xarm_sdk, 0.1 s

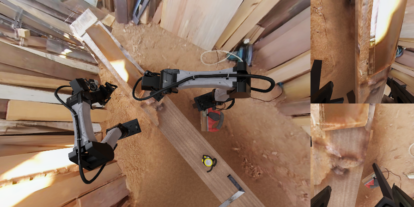R 153 -14 146, 17 9 -98, 51 -86 1, 91. L 242 267 120, 23 -42 -88, 36 -80 48, 86. Camera 0 1 850, 12 6 -99, -33 -94 -10
right.set_servo_cartesian([152.8, -14.2, 145.6, 179.5, -11.1, 30.9])
right.set_gripper_position(840)
left.set_servo_cartesian([241.9, 267.2, 120.2, 151.6, -2.1, 25.6])
left.set_gripper_position(797)

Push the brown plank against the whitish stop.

right.set_gripper_position(847)
left.set_servo_cartesian([251.5, 271.9, 134.0, 150.3, -3.5, 23.5])
left.set_gripper_position(850)
